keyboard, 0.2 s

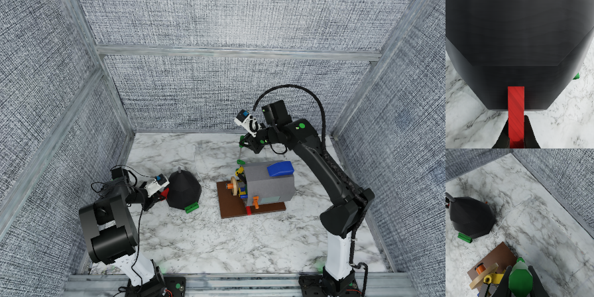R 93 607 526, -58 70 40, 57 0 82, 17. L -234 838 411, 57 74 35, 53 -1 -85, 11. Camera 900, 2 78 63, 100 -3 0

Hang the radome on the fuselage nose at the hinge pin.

R> x13 L> a4 f1 w3 x11
